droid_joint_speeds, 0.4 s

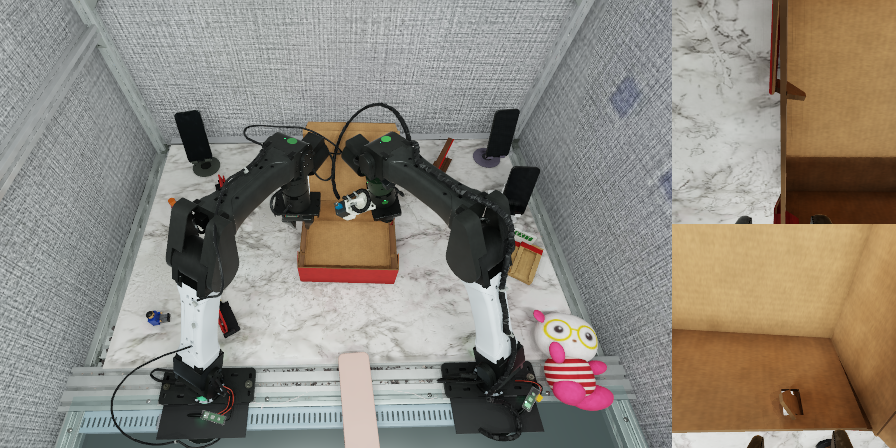R joints 34 123 114 -81 13 -62, 368 -105 117, 13 -20 -97, 99 11 11, 28. L joints -30 118 107 -80 1 -27, 340 106 121, -1 0 -100, -6 -100 1, 26. Camera -144 30 856, 55 -1 -84, -2 -100 0

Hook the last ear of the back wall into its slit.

[0.00, 0.00, -0.01, 0.01, 0.00, 0.00, 0.73, 0.00, 0.00, 0.00, 0.00, 0.00, 0.00, 0.74]
